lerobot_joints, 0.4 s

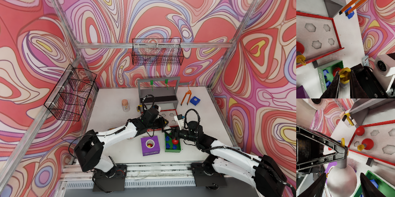R joints 39 54 19 10 -20 37, 205 -63 150, 44 81 -39, 48 -58 -66, 64. L joints -51 84 55 -6 10 -52, 247 -50 179, 36 -74 -57, -23 -66 71, 20. Camera -140 69 891, 64 -1 -77, -2 -100 -1
{"right_j1.pos": 39.0, "right_j2.pos": 54.0, "right_j3.pos": 19.3, "right_j4.pos": 10.3, "right_j5.pos": -20.4, "right_j6.pos": 36.7, "right_grip.pos": 67, "left_j1.pos": -51.5, "left_j2.pos": 84.3, "left_j3.pos": 54.8, "left_j4.pos": -5.5, "left_j5.pos": 10.3, "left_j6.pos": -52.4, "left_grip.pos": 21}

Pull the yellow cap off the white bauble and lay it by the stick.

{"right_j1.pos": 38.8, "right_j2.pos": 53.9, "right_j3.pos": 19.8, "right_j4.pos": 10.2, "right_j5.pos": -20.7, "right_j6.pos": 36.7, "right_grip.pos": 67, "left_j1.pos": -51.5, "left_j2.pos": 84.3, "left_j3.pos": 54.8, "left_j4.pos": -5.5, "left_j5.pos": 10.3, "left_j6.pos": -52.4, "left_grip.pos": 19}
